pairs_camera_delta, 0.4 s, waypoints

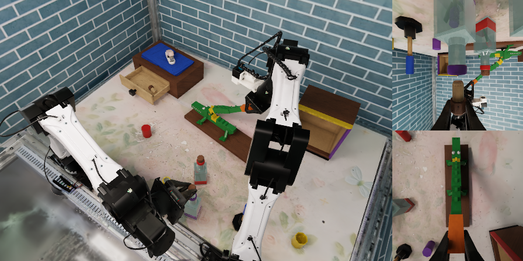R 164 -68 831, -30 35 89, 68 -57 46, 18. L -16 153 709, 68 -18 71, -64 -60 47, 19. Camera 817, 0 -62 -78

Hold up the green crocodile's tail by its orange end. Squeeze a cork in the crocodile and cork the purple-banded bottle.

R: position x=+0 y=+0 z=+0 rotation rx=+0.3 ry=+0.3 rz=-0.3 grip=-4 | L: position x=+0 y=+5 z=+4 rotation rx=-0.1 ry=+0.2 rz=+0.1 grip=-13
